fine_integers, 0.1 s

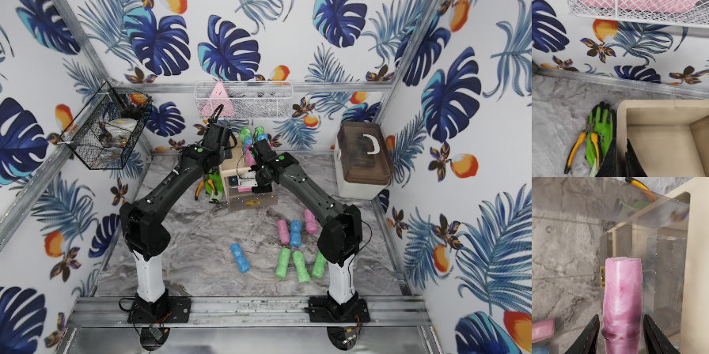R 389 -10 207, 34 39 -85, 89 16 43, 42. L 520 129 274, 81 15 -57, 18 -98 -1, 8. Camera -116 -58 886, 62 0 -78, 0 -100 0
38921,-1047,20678,18330,23728,8390,4230,52001,12887,27416,-26963,-2438,-14065,795

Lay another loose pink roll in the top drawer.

38742,-1319,21338,18448,23774,8355,4334,52101,13100,27321,-26964,-2346,-13979,0
